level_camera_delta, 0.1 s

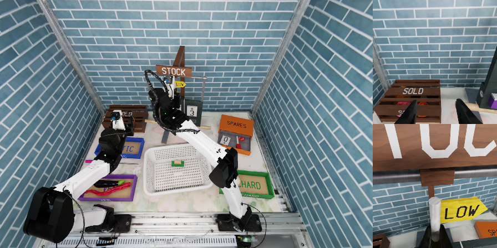R -54 467 600, 24 8 97, 97 1 -24, 10. L -302 600 541, -1 0 100, 100 0 1, 50. Camera 893, 0 76 64, 100 -1 0

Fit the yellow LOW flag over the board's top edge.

R501504503500501500494 L500500500500500500499
